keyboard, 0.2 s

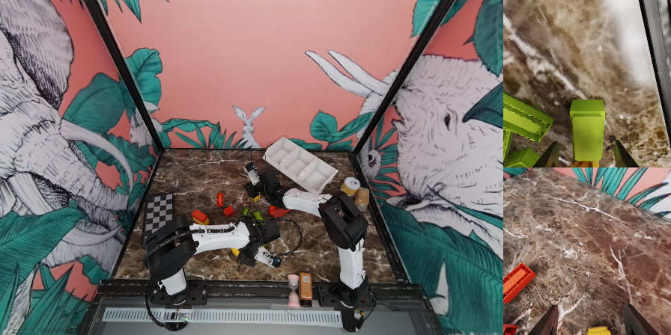R -1 780 547, -52 55 65, 78 -1 63, 56. L 9 850 238, 1 100 1, -40 1 -92, 46. Camera 894, 1 77 63, 100 -1 0

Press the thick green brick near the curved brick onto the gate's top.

R> x1 L> f6 x1
